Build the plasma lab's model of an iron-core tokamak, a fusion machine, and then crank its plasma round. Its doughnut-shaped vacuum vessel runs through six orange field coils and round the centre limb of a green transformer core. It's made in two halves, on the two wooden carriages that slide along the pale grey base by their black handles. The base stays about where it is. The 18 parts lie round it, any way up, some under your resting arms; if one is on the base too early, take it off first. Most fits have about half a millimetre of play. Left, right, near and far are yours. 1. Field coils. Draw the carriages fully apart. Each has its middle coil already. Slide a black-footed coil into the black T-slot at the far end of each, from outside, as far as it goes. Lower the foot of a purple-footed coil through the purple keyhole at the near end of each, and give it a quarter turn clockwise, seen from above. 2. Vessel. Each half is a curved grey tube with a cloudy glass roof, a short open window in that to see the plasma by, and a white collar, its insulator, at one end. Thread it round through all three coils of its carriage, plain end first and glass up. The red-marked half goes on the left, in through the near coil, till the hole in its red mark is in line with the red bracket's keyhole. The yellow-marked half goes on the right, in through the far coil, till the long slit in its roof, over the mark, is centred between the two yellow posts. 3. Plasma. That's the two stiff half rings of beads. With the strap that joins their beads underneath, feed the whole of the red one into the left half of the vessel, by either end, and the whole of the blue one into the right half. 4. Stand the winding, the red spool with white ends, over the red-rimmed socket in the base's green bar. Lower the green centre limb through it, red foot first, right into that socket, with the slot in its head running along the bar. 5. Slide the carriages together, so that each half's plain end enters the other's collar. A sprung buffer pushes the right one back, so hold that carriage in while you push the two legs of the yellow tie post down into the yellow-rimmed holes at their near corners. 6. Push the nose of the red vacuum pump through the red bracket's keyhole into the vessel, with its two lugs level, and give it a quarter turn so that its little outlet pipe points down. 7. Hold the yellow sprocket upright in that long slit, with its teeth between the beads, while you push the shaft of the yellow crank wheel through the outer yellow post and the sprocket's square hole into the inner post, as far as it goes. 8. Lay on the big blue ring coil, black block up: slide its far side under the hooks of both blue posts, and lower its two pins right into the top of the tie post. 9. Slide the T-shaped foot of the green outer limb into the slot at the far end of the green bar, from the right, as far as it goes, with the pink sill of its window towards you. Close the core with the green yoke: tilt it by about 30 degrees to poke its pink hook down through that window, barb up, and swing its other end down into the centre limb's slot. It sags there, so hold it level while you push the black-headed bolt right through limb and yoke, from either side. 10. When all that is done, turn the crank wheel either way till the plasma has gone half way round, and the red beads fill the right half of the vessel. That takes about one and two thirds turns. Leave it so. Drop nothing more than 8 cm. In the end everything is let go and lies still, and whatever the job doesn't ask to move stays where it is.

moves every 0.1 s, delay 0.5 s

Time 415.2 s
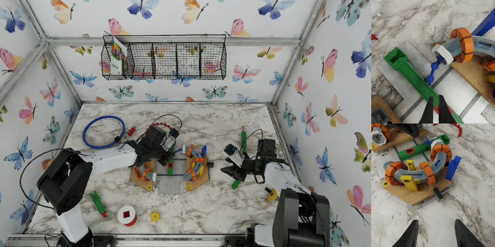C551 R542696353433564538550501587051 L485703370545578543571497430008

L498507506
L498507506
L497508506
L497508505
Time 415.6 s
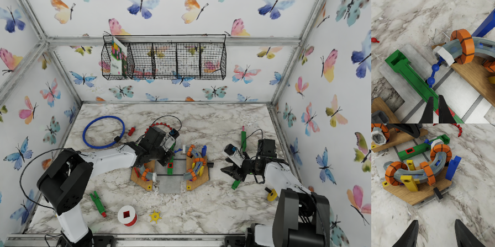C551 R542696353433564538550501587051 L485703371546577544571499429008

L497507504
L499504502
hold
hold
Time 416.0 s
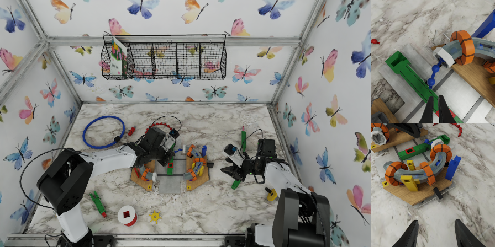C551 R542696353433564538550501587051 L485703372546576545571499429008

hold
L500502500
L499504500
L499508501
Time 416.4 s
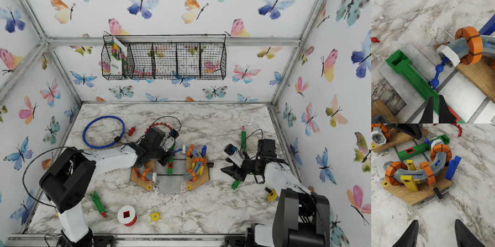C551 R542696353433564538550501587051 L484705372545577545571500429008

L498512501
L499512502499501500500
L501511503499503499500
L504505504500507499500
L506501505500510499500
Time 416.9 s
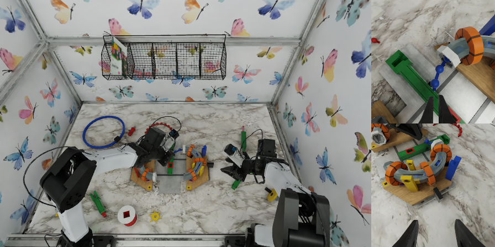C551 R542696353433564538550501587051 L484706373545577545571500429008

L509497504500513498500
L512493506501514497500
L512492504500515498500
L512494502500515498500
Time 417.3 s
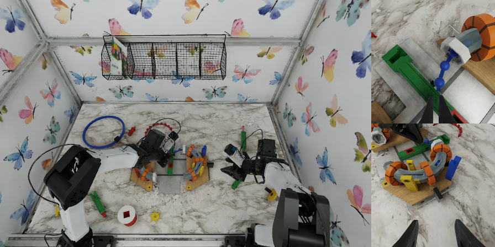C551 R542696353433564538550501587051 L483710373544578544570500429008

L511495501499515499500
L511496500498515499500
L511496500498515499500
L511495499498515499500
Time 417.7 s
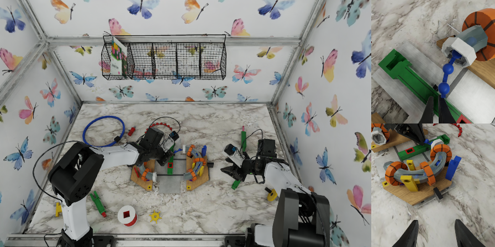C551 R542696353433564538550501587051 L484711376548577541564501423008

L510496498498515499500
L510496497498515499500
L510496497498515499500
L510496496497515499500
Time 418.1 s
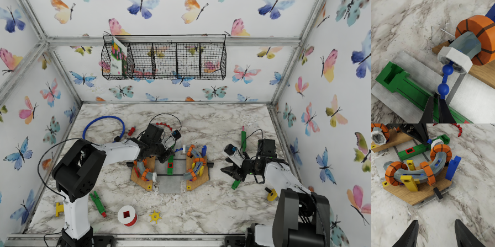C551 R542696353433564538550501587051 L486711378553577535552502415008

L510496496497515499500
L510496496497515498500
L509496495497514498500
L508496494497514498500
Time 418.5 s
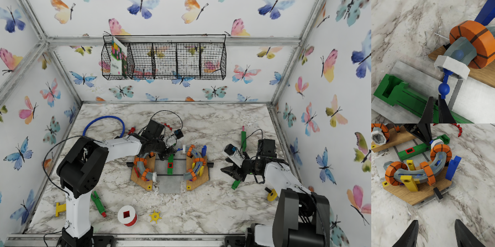C551 R542696353433564538550501587051 L488711379556577529543503410008

L508496493496513499500
L508495494496512499500
L508496493496511499500
L507496493496511498500
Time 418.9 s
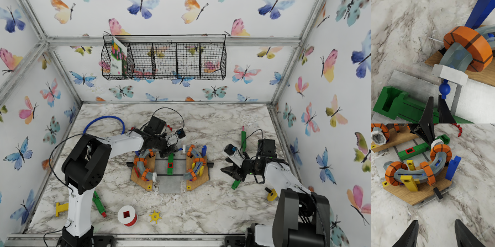C551 R542696353433564538550501587051 L490711381560577522530503405008

L507497492496511498500
L507496493496511498500
L508496493496511498500
L508495493496511498500
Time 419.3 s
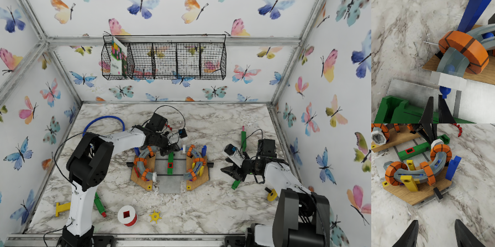C551 R542696353433564538550501587051 L492710382561578516521504402008

L507495492496511499500
L506496491496511499500
L506496491495510499500
L506496491495510498500
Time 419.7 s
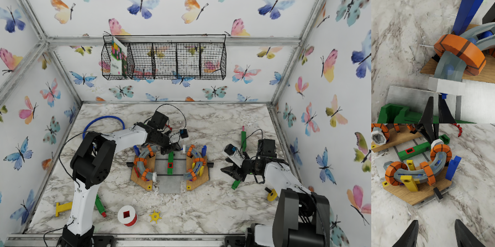C551 R542696353433564538550501587051 L494711382562578510512504401008

L505496491495508498500
L504496490495507498500
L503496490495505498500
L503495491495504498500
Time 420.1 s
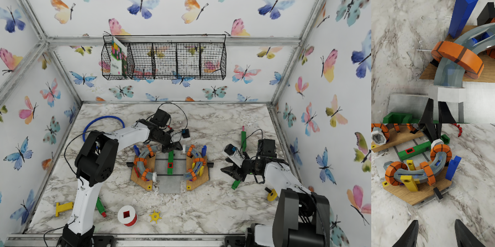C551 R542696353433564538550501587051 L495710383562578506505504400008

L504495492495503498500
L504495493495502498500
L503496494496501498500
L502497494497501498500
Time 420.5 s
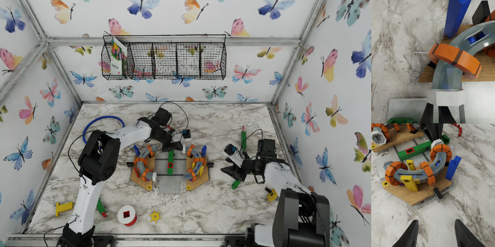C551 R542696353433564538550501587051 L496711382562578502498504400008

L501498496
L501499498
hold
hold
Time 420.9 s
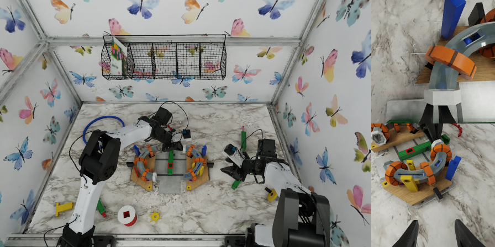C551 R542696353433564538550501587051 L497710381563578499496502400008

hold
L499500501500498500500
L498500500500496500500
L495499500500492500500
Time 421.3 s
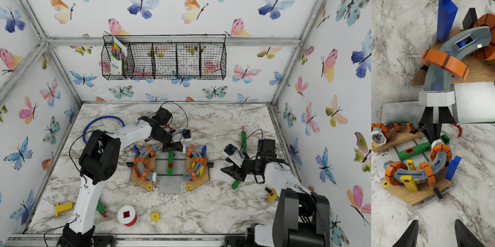C551 R542696353433564538550501587051 L497710380564577497495500400008

L493496500501489500500
L492485499501486501500
L493473502503485501500
L500458501502485501525
L504451497499485502525
L508451486492486506514
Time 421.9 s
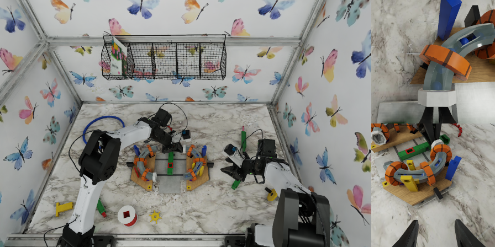C551 R542696353433564538550501587051 L496712379564577498500497400008

L511453474487486509500
L510452464483486512500
L504453456481485514500
L498452452480485516500
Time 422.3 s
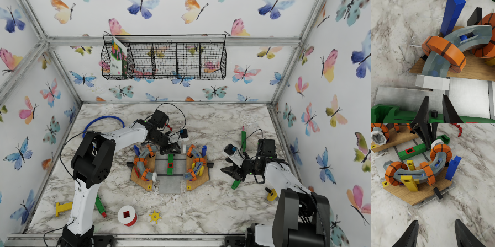C551 R542696353433564538550501587051 L493706378563578504514494401032

L492452449480484518500
L486452444481484520500
L481452440482483521500
L474459449485482521500
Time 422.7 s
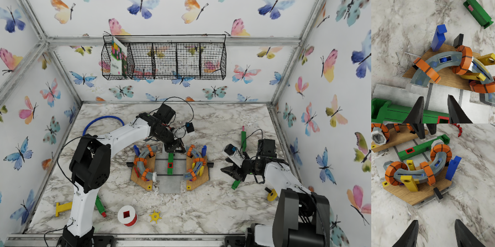C551 R542696353433564538550501587051 L499695371557582499523483404033

L470465460488482521500
L468482490494480518500
L469496513498479515500
L474506520501483512500
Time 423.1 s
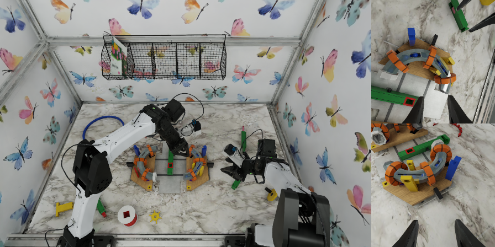C551 R542696353433564538550501587051 L500680355544589488540468414033

L476512531503484510500
L479518537504485508500
L480522543505485508500
L484517535506489506500
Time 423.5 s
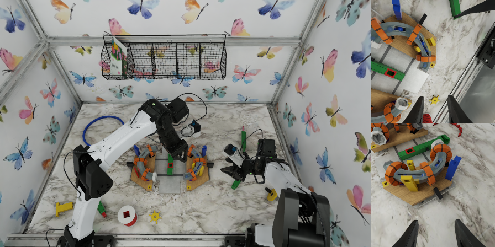C551 R542696353433564538550501587051 L495672347533593485557467424033

L484516535507489506500
L483515537507488506500
L479520542507486506500
L481519535505489506500
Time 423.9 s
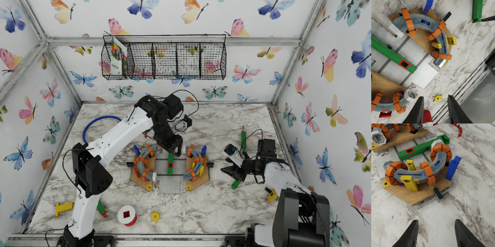C551 R542696353433564538550501587051 L489676356529595490570472434033

L480518536506489506500
L479518535506488506500
L475520540507486507500
L478517533506488506500
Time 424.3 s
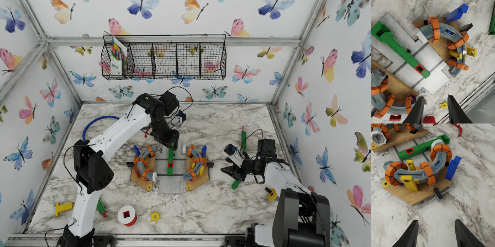C551 R542696353433564538550501587051 L485680365527596497577477441033

L476519533506488507500
L475519534506488507500
L471523538506486507500
L474520531505488507500
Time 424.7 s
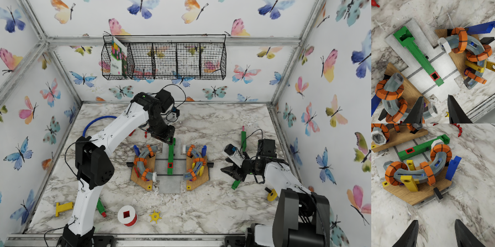C551 R542696353433564538550501587051 L480684375525597503584480449033

L472519531505488507500
L471518531506488507500
L467521534506486507500
L472519528505488507500
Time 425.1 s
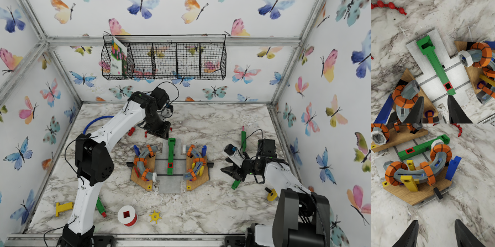C551 R542696353433564538550501587051 L475688382522597509588484456033

L469520527505488507500
L468520527505487507500
L465521529505486507500
L469519525504488507500
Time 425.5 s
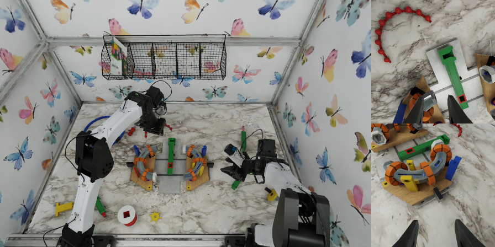C551 R542696353433564538550501587051 L467693392517597515594489467033

L473519522504490507500
L478517519504492506500
L480515518504492506500
L479515516503492506500
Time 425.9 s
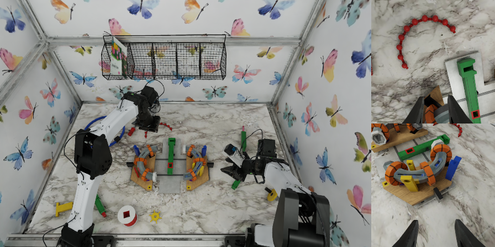C551 R542696353433564538550501587051 L459697399512597520597492478033

L482514513503494506500
L486513511503495505500
L489512509503496504500
L490514508502497504500
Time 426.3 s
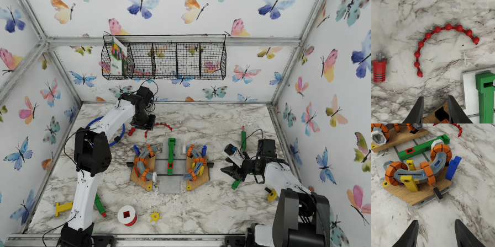C551 R542696353433564538550501587051 L454701404509597522599495484033

L489515508501497505500
L489513508501497505500
L490513507501497505500
L491510507502497504500
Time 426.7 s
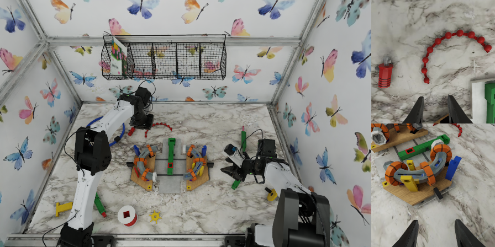C551 R542696353433564538550501587051 L451704406507597524599496488033

L491506508503497504500
L491505507503497504500
L490506505502497504500
L490506504501497505500
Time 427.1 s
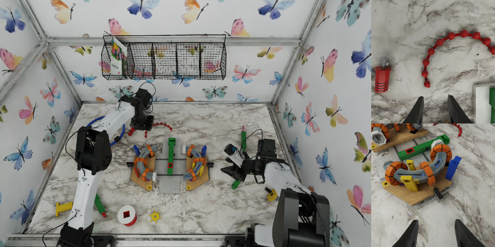C551 R542696353433564538550501587051 L451707407506597523599496488033

L490506503501497505500
L490505503501497505500
L491505503501498504500
L493505502500498503500
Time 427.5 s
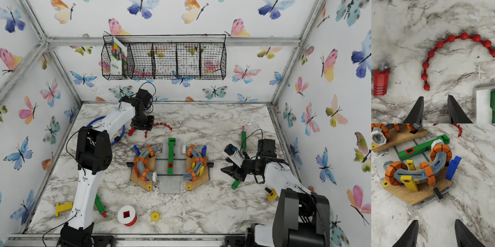C551 R542696353433564538550501587051 L451708408507597524599496488033

L496505501
L499503500
hold
L502497500
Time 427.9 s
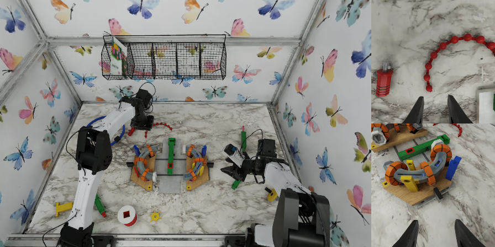C551 R542696353433564538550501587051 L450708409504597525599498490033

L502497500
L502497500
L502497500
L502497500
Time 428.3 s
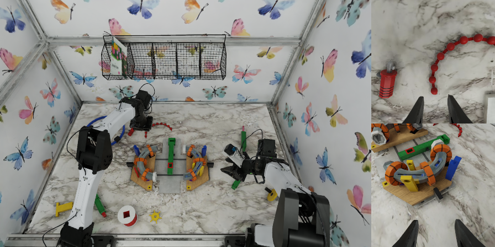C551 R542696353433564538550501587051 L448710409501597525600501492033

L502497500
L502497500
L502497500
L501497500
L501498500
L501498499
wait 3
L500503501
L499507502
L498514504
L498519505501500499500
L496524505
L496523503
L496520505
L495520505
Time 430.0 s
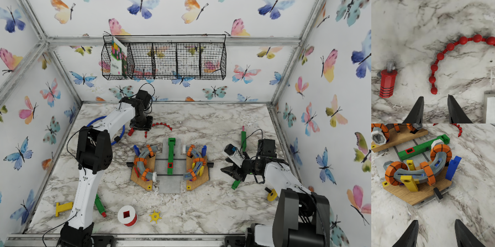C551 R542696353433564538550501587051 L448709409502597525600500492033

L495522504
L494523504
L494521502
L494521502
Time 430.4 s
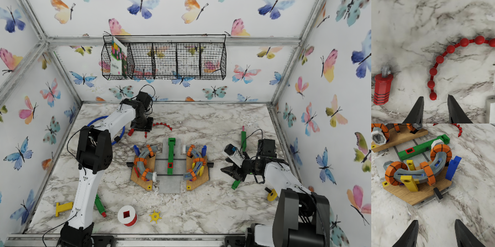C551 R542696353433564538550501587051 L449712410503597526600500491033

L495520502
L495519501
L495517500
L495515500
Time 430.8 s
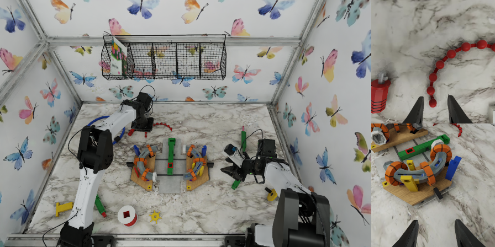C551 R542696353433564538550501587051 L449714411503596527600499492033

L495514500
L494514499
L494514499
L495513499
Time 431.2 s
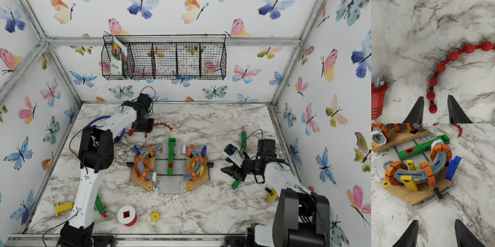C551 R542696353433564538550501587051 L449716412503596527600499492033

L497509499
L499503500
hold
L501498501
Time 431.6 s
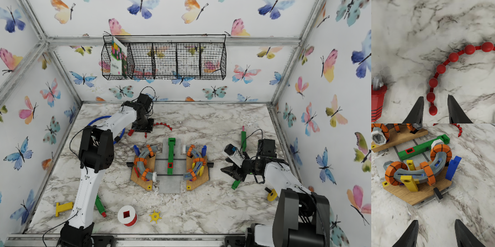C551 R542696353433564538550501587051 L448718412503596527600499492033

L501498500
L501498500
hold
hold
